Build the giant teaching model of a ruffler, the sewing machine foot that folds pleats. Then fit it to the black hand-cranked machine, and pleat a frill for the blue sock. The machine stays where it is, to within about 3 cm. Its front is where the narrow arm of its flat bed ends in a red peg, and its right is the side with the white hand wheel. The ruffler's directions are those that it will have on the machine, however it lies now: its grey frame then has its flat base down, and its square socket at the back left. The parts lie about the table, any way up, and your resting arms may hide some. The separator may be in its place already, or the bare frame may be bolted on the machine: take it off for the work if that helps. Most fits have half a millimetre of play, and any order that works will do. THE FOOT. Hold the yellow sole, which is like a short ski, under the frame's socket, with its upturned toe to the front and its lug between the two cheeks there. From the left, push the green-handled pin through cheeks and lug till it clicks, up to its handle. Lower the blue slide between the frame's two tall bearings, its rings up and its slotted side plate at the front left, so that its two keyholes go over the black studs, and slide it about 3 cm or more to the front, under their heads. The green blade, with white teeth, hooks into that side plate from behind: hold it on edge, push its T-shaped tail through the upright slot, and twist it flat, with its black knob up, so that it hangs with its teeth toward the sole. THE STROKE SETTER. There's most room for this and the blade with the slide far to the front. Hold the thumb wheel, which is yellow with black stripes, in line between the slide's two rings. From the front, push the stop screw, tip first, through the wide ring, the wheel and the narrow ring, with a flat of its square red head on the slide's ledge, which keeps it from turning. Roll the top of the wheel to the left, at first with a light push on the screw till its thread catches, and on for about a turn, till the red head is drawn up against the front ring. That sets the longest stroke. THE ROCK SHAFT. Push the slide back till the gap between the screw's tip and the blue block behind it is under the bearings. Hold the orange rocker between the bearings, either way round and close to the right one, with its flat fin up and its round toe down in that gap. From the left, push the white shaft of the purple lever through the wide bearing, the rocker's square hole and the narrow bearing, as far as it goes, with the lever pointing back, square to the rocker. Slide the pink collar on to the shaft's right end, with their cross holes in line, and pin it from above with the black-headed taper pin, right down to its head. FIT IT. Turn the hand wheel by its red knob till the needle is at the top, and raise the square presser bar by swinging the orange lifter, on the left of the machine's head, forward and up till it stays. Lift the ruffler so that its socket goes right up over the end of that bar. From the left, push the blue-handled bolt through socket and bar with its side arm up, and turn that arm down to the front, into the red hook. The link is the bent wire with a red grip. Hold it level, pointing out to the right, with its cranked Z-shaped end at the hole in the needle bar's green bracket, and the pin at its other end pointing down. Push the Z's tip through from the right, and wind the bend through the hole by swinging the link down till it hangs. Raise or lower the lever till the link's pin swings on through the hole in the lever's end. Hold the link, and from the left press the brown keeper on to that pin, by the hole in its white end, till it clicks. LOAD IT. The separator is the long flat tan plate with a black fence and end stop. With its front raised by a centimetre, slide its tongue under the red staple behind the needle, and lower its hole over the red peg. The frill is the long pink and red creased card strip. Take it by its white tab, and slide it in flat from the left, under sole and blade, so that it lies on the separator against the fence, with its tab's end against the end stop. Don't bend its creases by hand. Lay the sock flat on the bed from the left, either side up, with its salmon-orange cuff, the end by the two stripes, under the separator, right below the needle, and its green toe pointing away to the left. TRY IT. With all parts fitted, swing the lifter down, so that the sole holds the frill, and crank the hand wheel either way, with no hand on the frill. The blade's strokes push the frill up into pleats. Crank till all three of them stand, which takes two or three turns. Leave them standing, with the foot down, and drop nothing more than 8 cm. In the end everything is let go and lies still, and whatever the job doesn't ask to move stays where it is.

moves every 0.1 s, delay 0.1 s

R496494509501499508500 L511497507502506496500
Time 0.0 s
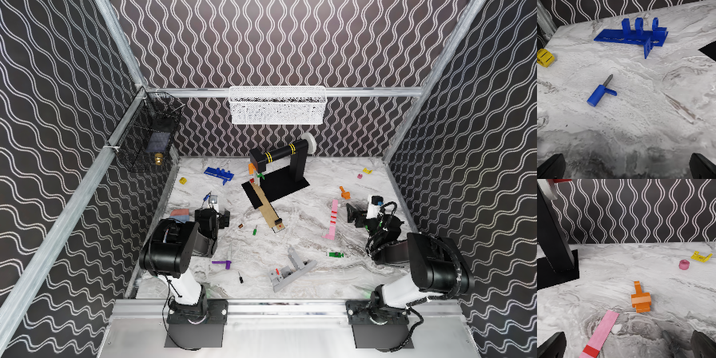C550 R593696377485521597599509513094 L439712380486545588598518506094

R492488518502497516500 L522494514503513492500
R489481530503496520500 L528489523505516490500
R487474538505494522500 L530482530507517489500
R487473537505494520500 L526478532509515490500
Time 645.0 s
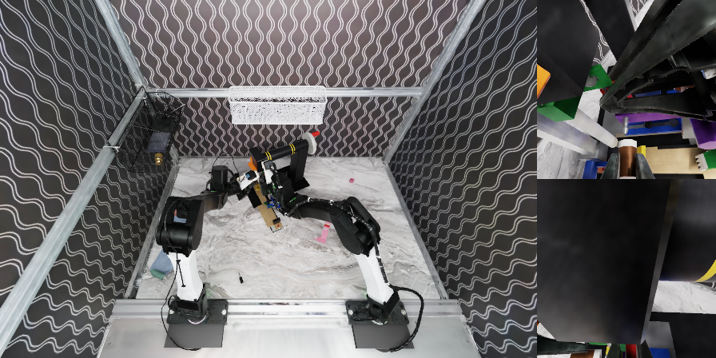C550 R493688410456526586589499546009 L485695404573540556544535417013

L501495499
L501494500
L500495500
L499498500
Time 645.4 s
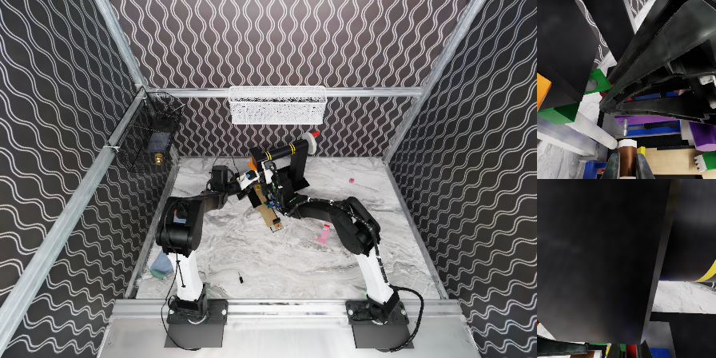C550 R493688410456526586589499546009 L486694403573539556544535417013

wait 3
L500500501
L500500502499501499490
L501500503
L503500503498502498490
L505502503498502498490
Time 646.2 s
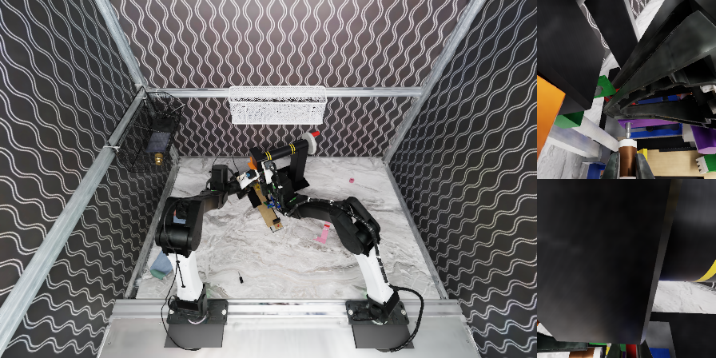C550 R493688410456526586589499546009 L486692404573539556544536418013

L505505502497502499490
L506507501497502499490
L507509500497502499490
L508511500497502499490
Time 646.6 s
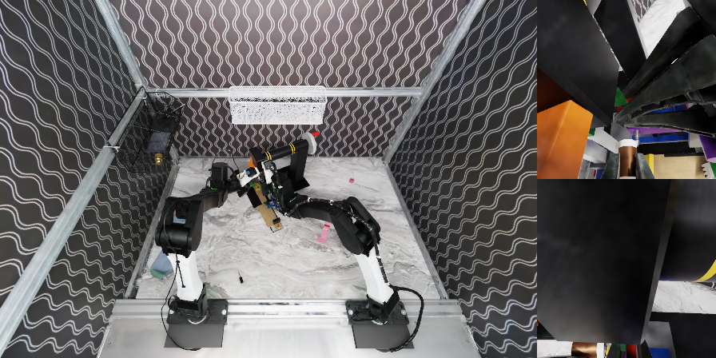C550 R493688410456526586589499546009 L486690405573538557545536418013

L508511501497502499490
L508511503497501499490
L507512504497501500490
L506513503497501500490
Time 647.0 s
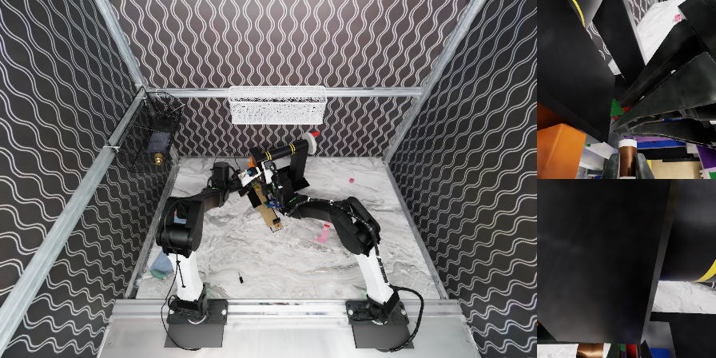C550 R493688410456526586589499546009 L488690405574537556544536418013

L504515502497501500490
L502515502497500500490
L502515502497500500490
L502515502497501500490
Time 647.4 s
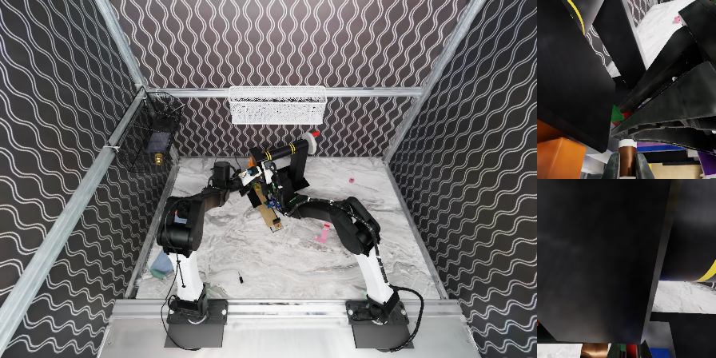C550 R493688410456526586589499546009 L488690405574537556544536418013

L502513502
L501509501
L501508498
L501508497
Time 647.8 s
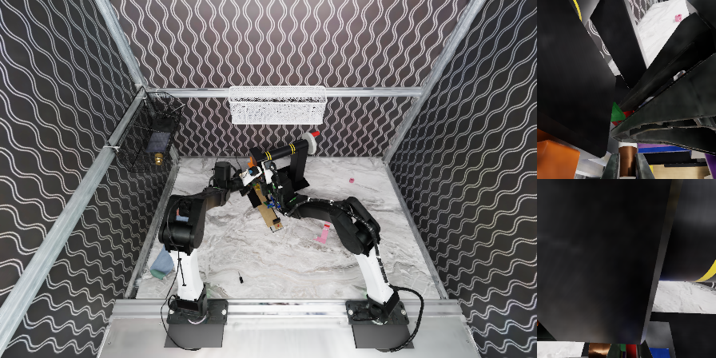C550 R493688410456526586589499546009 L489691406574537556544536417013

L501508497
L501508497
L501507497
L500507498
L500507498
L500507498
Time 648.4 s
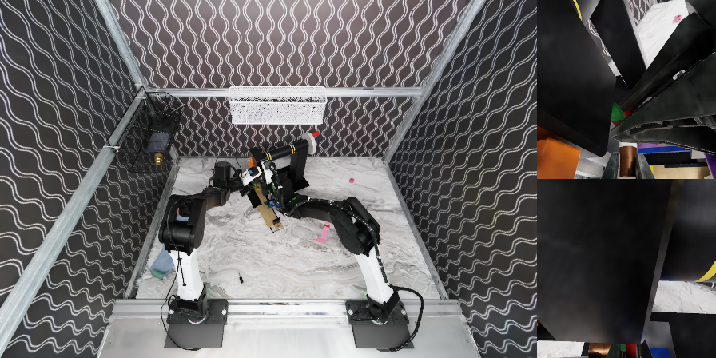C550 R493688410456526586589499546009 L489691406575537555544536417013

L501507497
L500507497
L500507498497499501490
L498506497498500501490
L496504497500500501490
L494503496501500502490
L492502494502501502490
L490500494505500502490
L488498494507500502490
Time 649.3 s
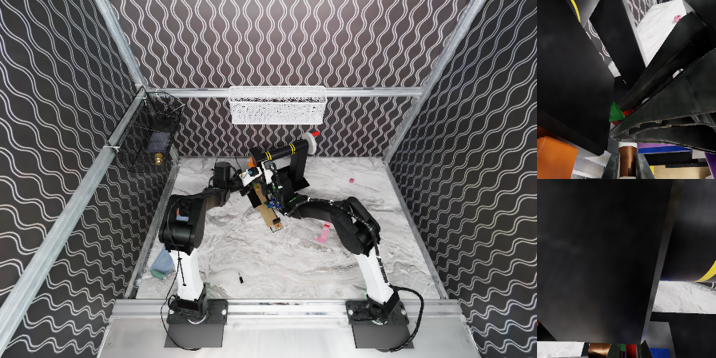C550 R493688410456526586589499546009 L489691406575536555543537418013

L488499493507500502490
L487500491506500502490
L488501492505499502490
L489502492504499502490
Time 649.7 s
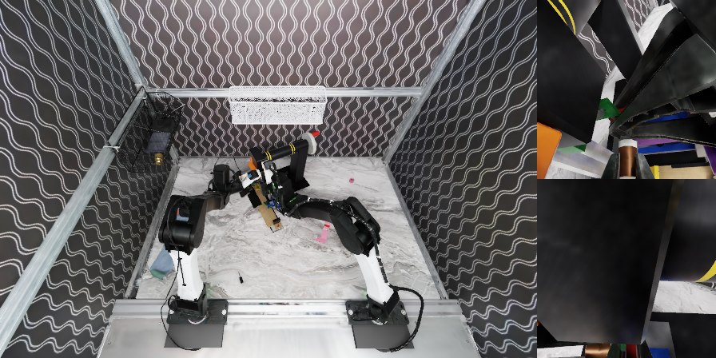C550 R493688410456526586589499546009 L488691406575532558542545421013

L492505492
L493507491499499502490
L493508491497499502490
L493508492496499502490
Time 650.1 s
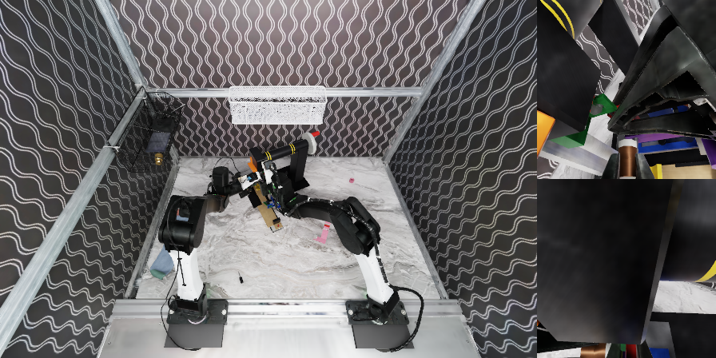C550 R493688410456526586589499546009 L488691406575529559542548423013

L492508492496499502490
L492507492495499502490
L492508493495499501490
L492508492495499501490
L494507492495499501490
L495507493495500501490
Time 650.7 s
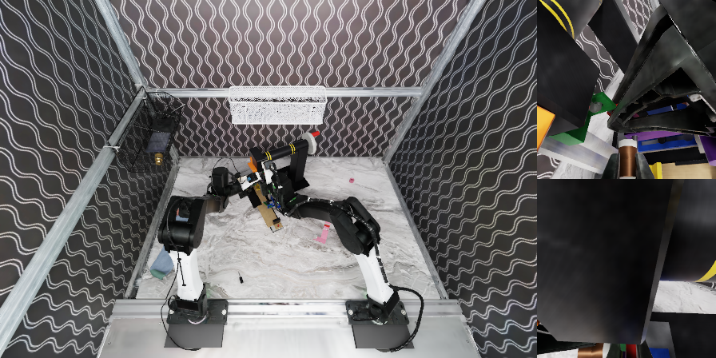C550 R493688410456526586589499546009 L487691405575529560542549424013

L498506496496500501490
L500497501
L502480511510501499490
L503476513512500498490
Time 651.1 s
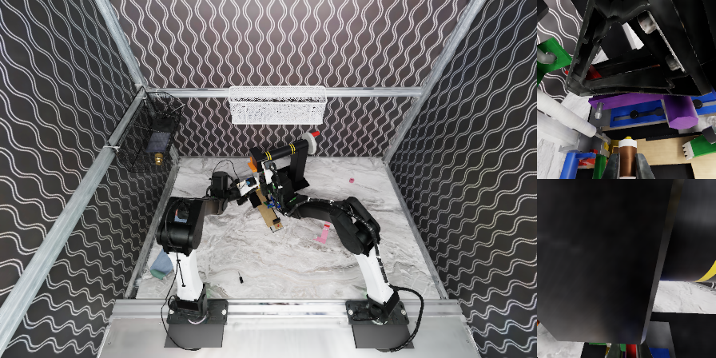C550 R493688410456526586589499546009 L485699400574539555541538417013

L503476513512500498490
L502477512511500498490
L501480510509500499490
L501486507506500499490
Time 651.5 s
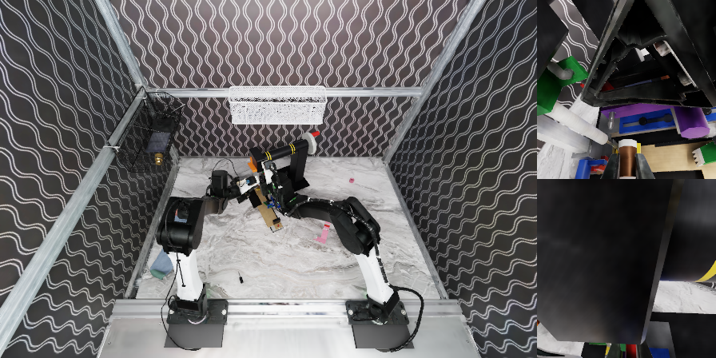C550 R493688410456526586589499546009 L485697402574536557541542419013

L501493503504500499490
L500497501
hold
L500502498
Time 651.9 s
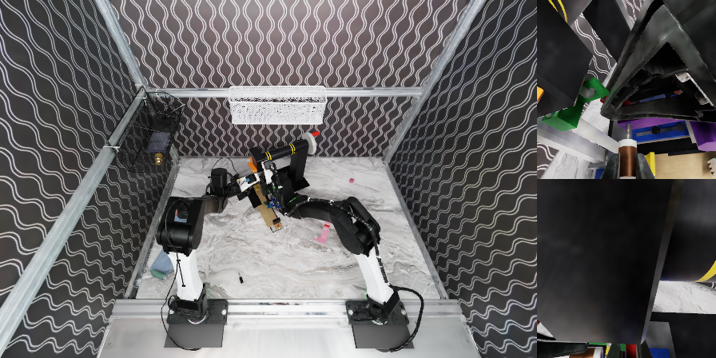C550 R493688410456526586589499546009 L486693404574532559542547422013

L500503498
L500504498
L500504498
L500503498
L500503498
L500503498
L500503498
L499504499
L499505499
L499505500
L499505500
L499505500
L499504500
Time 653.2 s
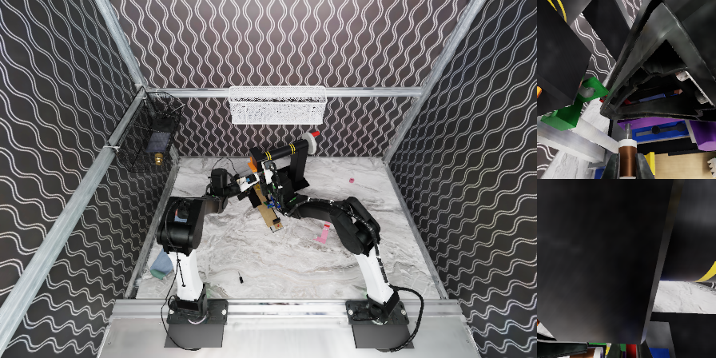C550 R493688410456526586589499546009 L486693404574532559542547422013

L499503500
L499503500
L499503500
L499503500
hold
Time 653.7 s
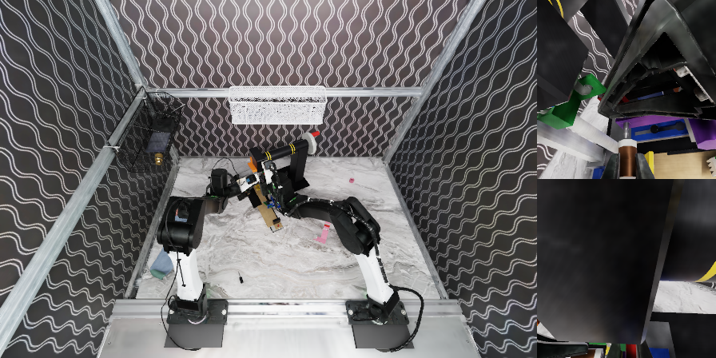C550 R493688410456526586589499546009 L486694404574532559542547422013

hold
hold
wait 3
L500503497496502501490
L501507495492503501490
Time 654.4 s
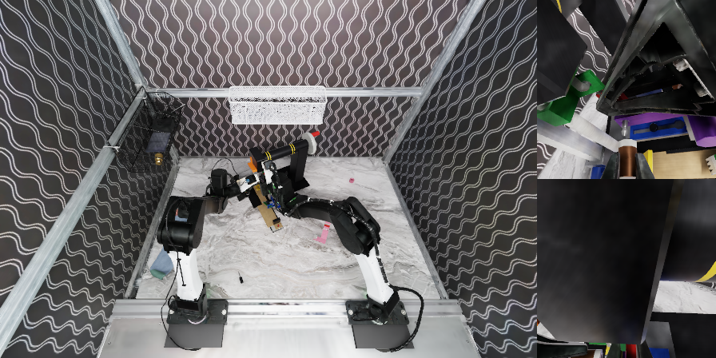C550 R493688410456526586589499546009 L486694404574532558542546422013

L501508494492503501490
L501503497492503501490
L501497501492504502490
L500489506496504501490
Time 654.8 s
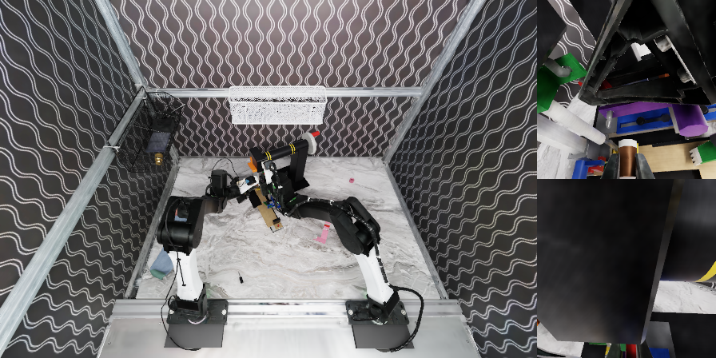C550 R493688410456526586589499546009 L485697401575536555540540418013

L500485510500503501490
L500491506
L501496503
L501498501
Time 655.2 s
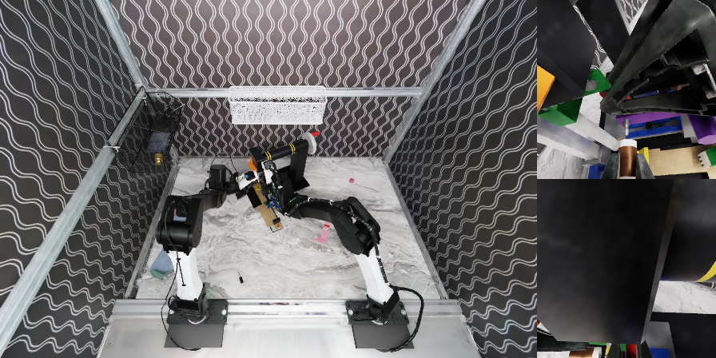C550 R493688410456526586589499546009 L485694404576537553539539416013

L501497501
L501496502
L501496502
L501496502
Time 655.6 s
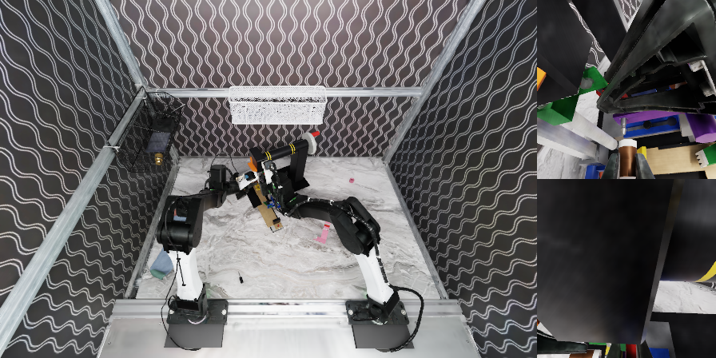C550 R493688410456526586589499546009 L485694404577538552538538416013

L501497501
hold
hold
hold
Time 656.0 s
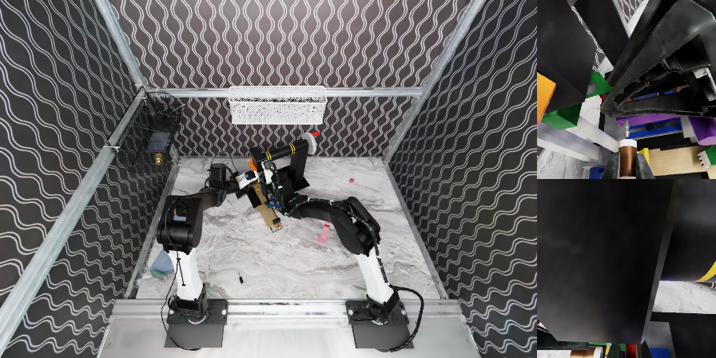C550 R493688410456526586589499546009 L485694404577538551537539416013

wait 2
L502499500
L504499500
L505499501
L505499502
L504499503
L505500503
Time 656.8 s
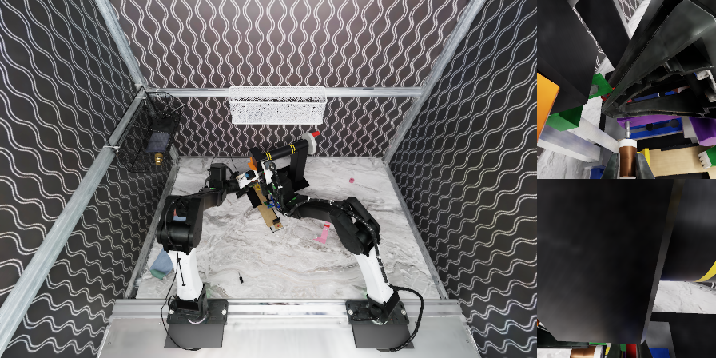C550 R493688410456526586589499546009 L485693404577538552537539416013

L505502501
L505502501
L504502500
L503502501
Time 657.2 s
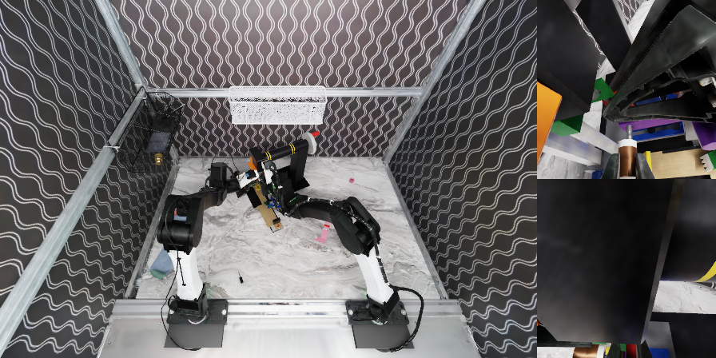C550 R493688410456526586589499546009 L486693405577538551537539416013

L503502501
L503502501
L502501501
hold
hold
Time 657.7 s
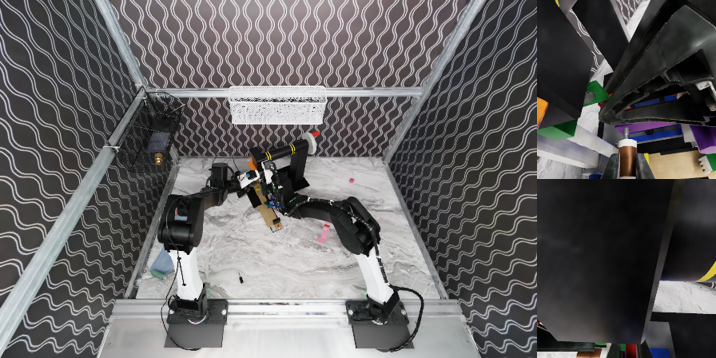C550 R493688410456526586589499546009 L487693404577538551537539415013

hold
hold
hold
hold
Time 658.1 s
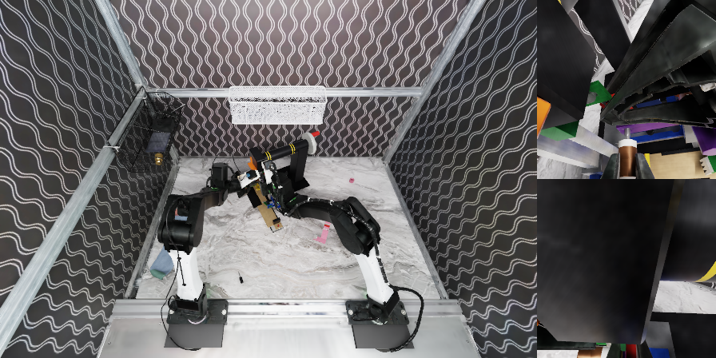C550 R493688410456526586589499546009 L487693405577538552537539416013

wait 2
L501501500
L502501500
L503500501501500501490
L504500501
R499500499 L504499501502500501490
R497500498 L504499501
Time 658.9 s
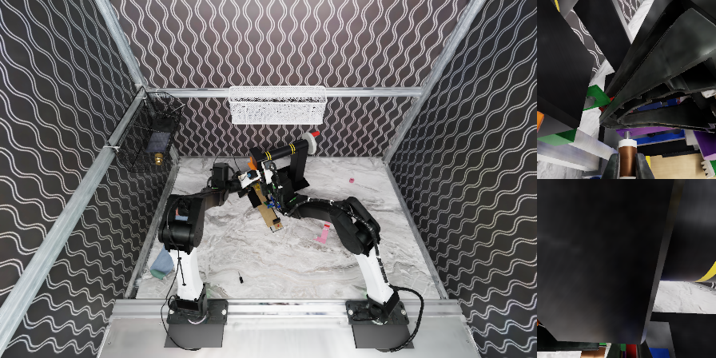C550 R493688410456526586589499546009 L487693405576538552537540416013

R497500498 L505499502
R496500498 L506499501502501500490
R496500498 L506498502
R496500498 L507498501
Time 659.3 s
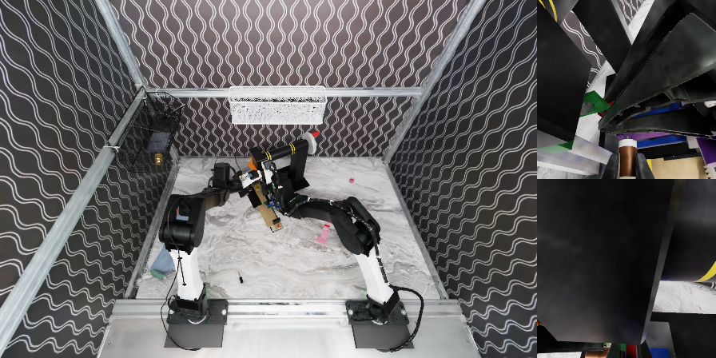C550 R493688410456526586589499546009 L488693405576538553537541417013

R496500498 L507497501
R495500498 L507497501501502499490
R496500498 L506497500
R496500498 L506497500
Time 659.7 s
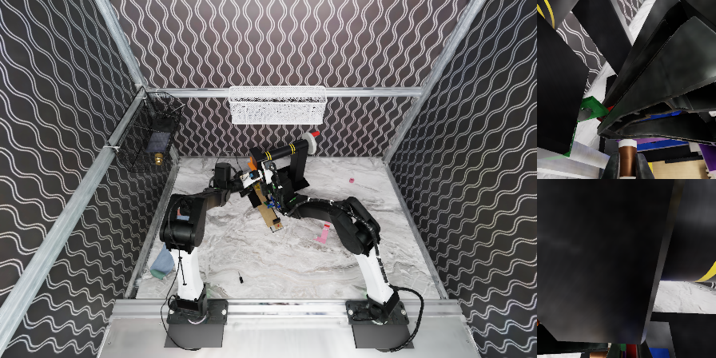C550 R493688410456526586589499546009 L489693406576538553537541417013

R496500498 L506497500
R495500498 L506497500
R495500498 L506497500
R495500498 L506497500
R496500498 L506497501
R495500498 L506497501
R495500498 L506497500
R495500498 L506497500
R495500498 L505497500
R495500498 L505497500
R495500498 L506497500
R495500498 L506497500
R496500498 L505497500
R495500498 L505497500
R495500498 L505497500
R494500497499499501492 L506496500
R494499496 L506496500503502500490
R493499496499498502492 L507495499504502500490
R492499495499497502492 L507495499504503500490
R491498495499497502492 L507495499504503499490
R490498494499496503492 L507494499504503499490
R489498493499496503492 L507494499504503499490
R489498493499496503492 L507494499503503499490
R488497493499496504492 L507494499502503498490
R487497492499495504492 L507493499502503498490
R487497492499495504492 L508493499502503498490
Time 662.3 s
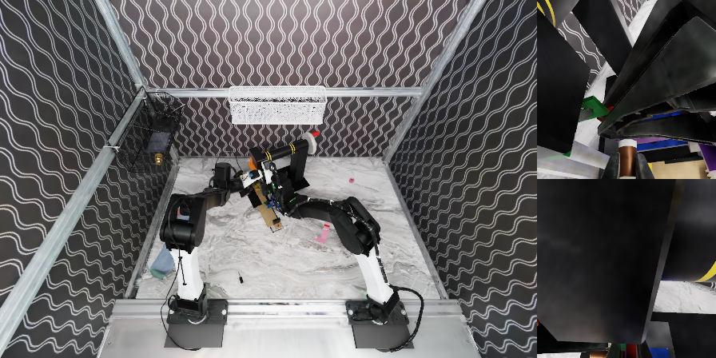C550 R493688410456526586589499545009 L489693406576538553537541417013

R488497492499496504492 L509493499503504498490
R488497492499496504492 L509493499503504499490
R488498493499496504492 L509493499504504499490
R490498494499496504492 L509493499504504499490
R491498495499496503492 L509493499504504499490
R491498495499497503492 L509493499504504499490
R492498495499497503492 L509493499504504499490
R492498495499497503492 L508493499504504499490
R492498495499497503492 L509493499504503499490
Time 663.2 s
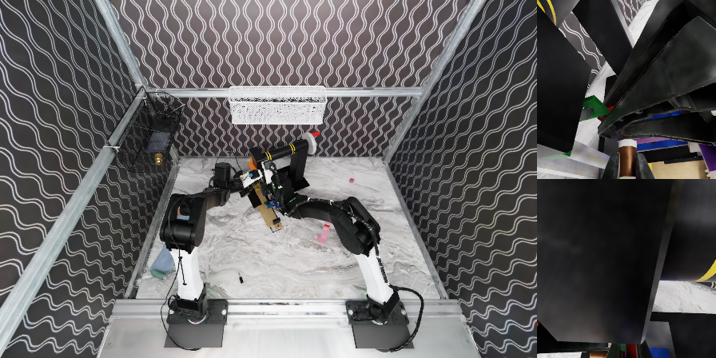C550 R493688410456526586589499545009 L489693406576537553538540417013

R492498495500497502492 L509493499504503499490
R493498496500497502492 L509493499504503499490
R493498496500497502492 L509493499504503499490
R493498496500497502492 L509493499504503499490
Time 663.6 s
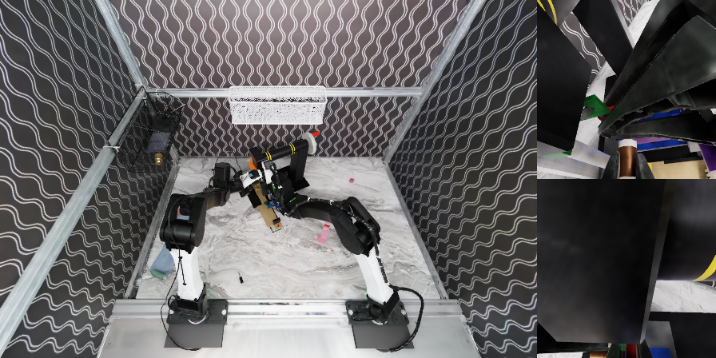C550 R493688410456526586589500545009 L489693406576537553538540417013

R493498496500497501492 L509493499504503499490
R493498496500497501492 L509494499504503499490
R493498496500497501492 L509494499504503499490
R493498496500497501492 L509493499504503499490
R493498496500497501492 L509493499504503499490
R494498496500497501492 L509493499504503499490
R494498496500497501492 L509494499504503499490
R494498497501497501492 L509493499504503499490
R494498497501497500492 L509494499504503499490
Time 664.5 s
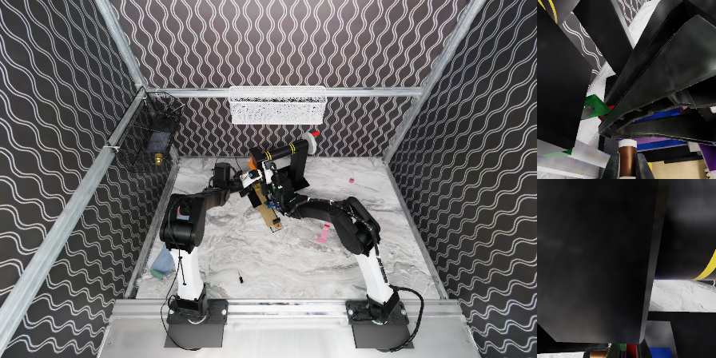C550 R493688410456526586589501545009 L489693406576537553538540417013

R494498497501497500492 L509494499504503499490
R494498497501497500492 L509494499504503499490
R494498497501497500492 L509493499504503499490
R494498497501497500492 L509493499504503499490
R494498497 L509494499504503499490
R495498497 L509494499504503499490
R495498497 L509494499504503499490
R495498497 L509493499504503499490
R495498497 L509494499504503499490
R495498497 L509494499504503499490
R495498497 L509494499504503499490
R495498497 L509494499504503499490
R496498498 L509494499504503499490
R496498497 L509493499504503499490
R498499499500499500492 L506495500503502500490
R501499502500500499492 L503496500
R501499502 L503496500
R503500503 L502497500502500500490
R505501504500501498492 L500498501501500501490
R506501505 L498500501501499501490
R508502506500503497492 L497501501500498501490
R509502506499503497492 L496501501
R510502507499503497492 L495502501
R511502507500503497492 L494502501499498501490
R511502507500503497492 L493503501499497502490
R512502507500503497492 L494503501499497502490
R511502507500503497492 L494503501499497502490
R511502507500503497492 L494503501499497501490
R511502507499503497492 L494503501499497501490
R511502507500503497492 L494503501499498501490
R511502507500503497492 L494503501
R511502507499503497492 L495503501
R511502507500503497492 L497503500
R511502507500503497492 L497503500
R511502507500503497492 L498502499
R511502507500503497492 L498502499
R511502507500503497492 L498503499
R511502507500503497492 L498502499
R511502507500503497492 L498502499
R511502507500503497492 L498502499
R512502507500503497492 L498502499
R511502507499503497492 L498502499
R511502507500503497492 L497502499
R511502507500503497492 L497502499500500499490
R511502507500503497492 L496501499
R511502507500503497492 L496501498500500498490
R511502507500503497492 L496501499
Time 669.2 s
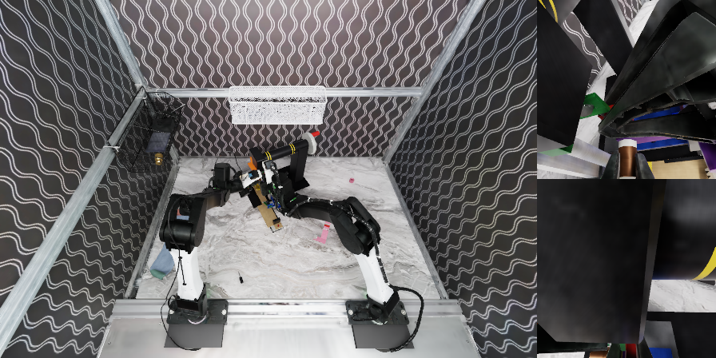C550 R493688410456526586589502546009 L489693406576537553538541417013

R511502507500503497492 L497501499
R511502507500503497492 L497501499
R511502507500503497492 L497501499
R512502507500503497492 L497501499
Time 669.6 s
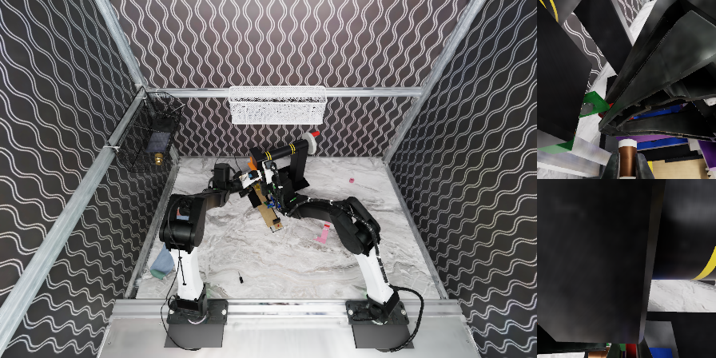C550 R493688410456526586589502546009 L488693406576536553538541417013

R511502507500503497492 L498501499
R511502507500503497492 L498501500
R511502507500503497492
R511502507500503497492
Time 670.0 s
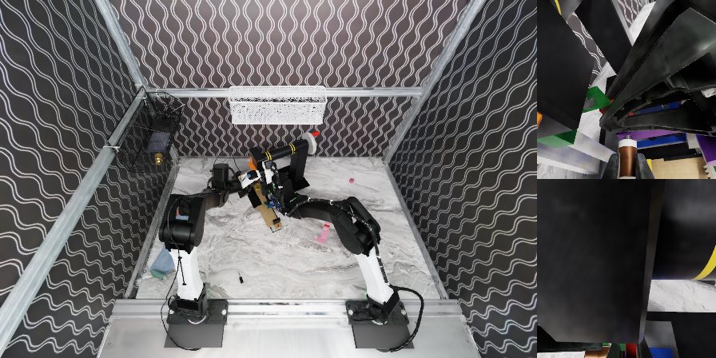C550 R493688410456526586589502546009 L488693405577536553538540417013

R511502507500503497492
R511502507500503497492
R511502507500503497492
R511502507500503497492
R511502507500503497492
R511502507500503497492
R508502505500503497492 L502501500
R505502504500502497492 L504500499
R505501504500502497492 L504500499
R503501503500502497492 L505500499
R502501503500502497492 L506500499501499501490
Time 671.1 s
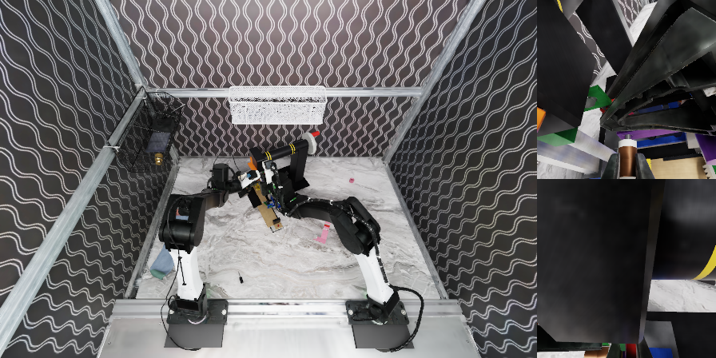C550 R493688410456526586589502546009 L488693405577536553538539417013

R502501503500502497492 L506499499
R502501503500502497492 L507499499
R502501503500502497492 L508498499
R502501503500502497492 L509498499
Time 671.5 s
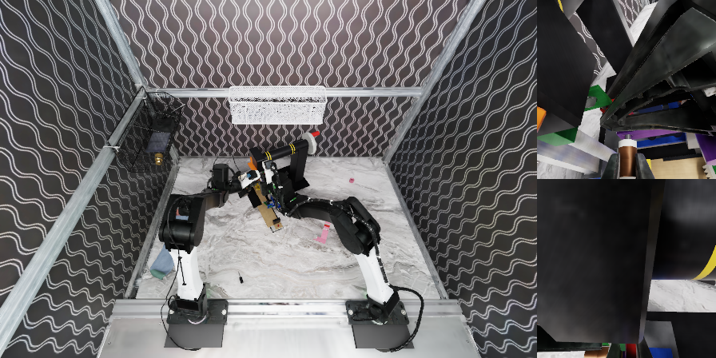C550 R493688410456526586589502546009 L488693405577536553539539417013

R502501503500502497492 L509497499
R502501503500502497492 L508497500
R502501503500502497492 L508497500
R502501503500502497492 L507497499
R502501503500502497492 L507497499
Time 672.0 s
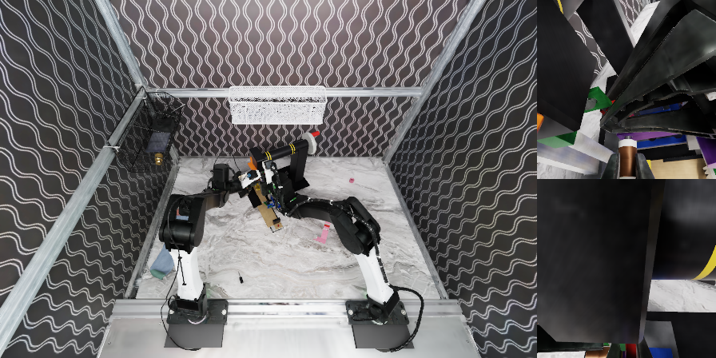C550 R493688410456526586589502546009 L488693405577536553539539417013

R502501503500502497492 L507497499
R502501503500502497492 L507497499
R502501503500502497492 L505497499
R502501503500502497492 L504497498
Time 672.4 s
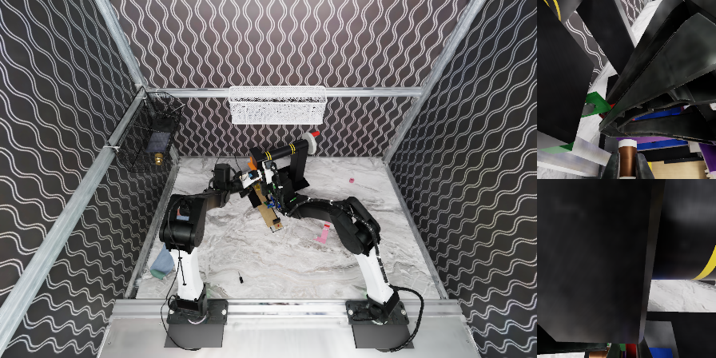C550 R493688410456526586589502546009 L489693406576537554540540418013

R502501503500502497492 L503497498
R502501503500502497492 L503497498
R502501503500502497492 L503497498
R502501503500502497492 L503497498
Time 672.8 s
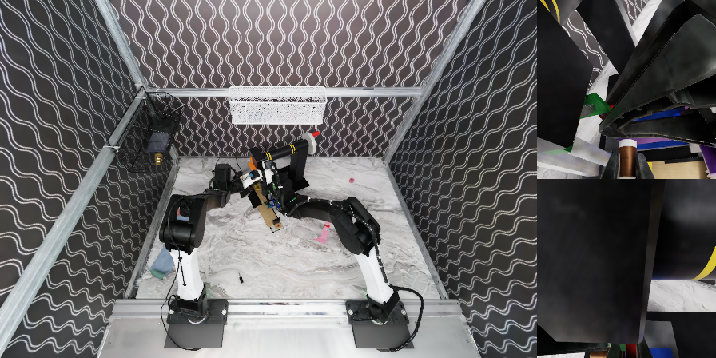C550 R493688410456526586589502546009 L489693406575537555540541418013

R502501503500502497492 L503498498
R502501503500502497492 L503498499
R502501503500502497492 L502498499
R502501503500502497492 L502498499
R502501503500502497492 L502498499
R502501503500502497492 L502498499
R502501503500502497492 L502498499
R502501503500502497492 L502498499
R502501503500502497492 L502498499
R502501503500502497492 L502498499
R502501503500502497492 L502498499
R502501503500502497492 L501498499
R502501503500502497514 L499499500
R502501503500502497500 L497499500
R502501503500502497505 L496500500500500499490
R507501505501504496494 L494500501
R506501505501504496500 L494500501500499499514
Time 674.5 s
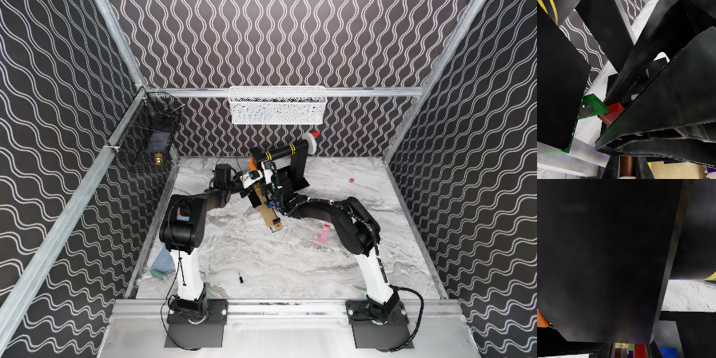C550 R492688410454527585589503546019 L489693406575537555540540418013

R505500504501503497500 L494500501500499499509
R505500504501503497500 L495500501500499499506
R504500504501503497500 L495498502
R505501504501503497500 L495498502
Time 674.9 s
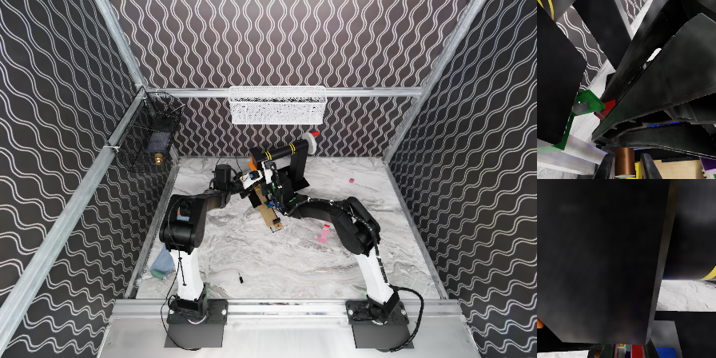C550 R493688410455527585589503546017 L489694405575538555541539417021

R505501504501503497500 L496498502
R505500504501503497500 L498497501
R504500504501503497500 L498496502
R504500504501503497500 L498497502
R505501504501503497500 L498497502
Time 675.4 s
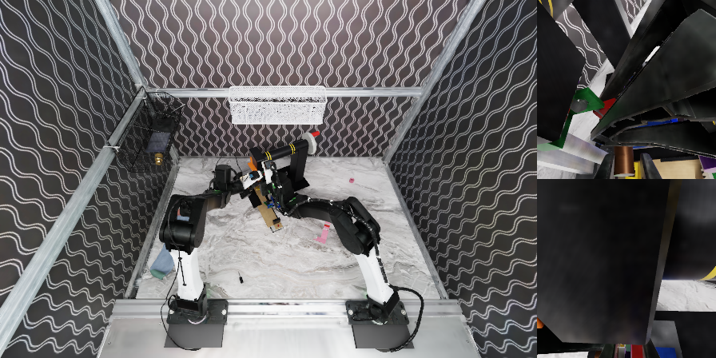C550 R493688410455527585589503546017 L489694405575538555541539417021

R505501504501503497500 L499498501
R504500504501503497500
R504501504501503497500
R505501504501503497500
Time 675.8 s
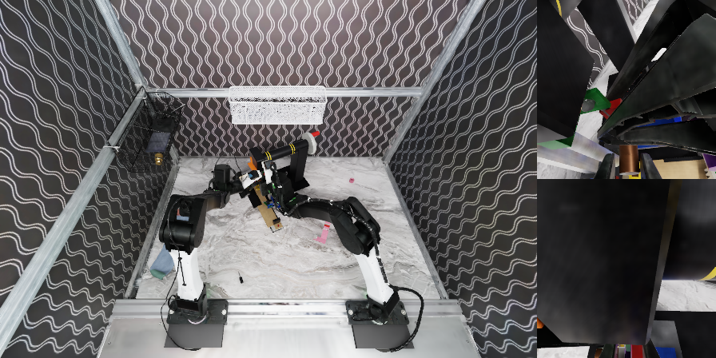C550 R493688410455527585589503546017 L488693405575537555541540418021

R505501504501503497500
R505500504501503497500
R504500504501503497500
R504500504501503497500
R504500504501503497500
R505500504501503497500
R505501504501503497500 L499500499500501500506
R505501504501503497500 L499500498500501500506
R505501504501503497500 L496500495
R504501504501503497500 L493500493
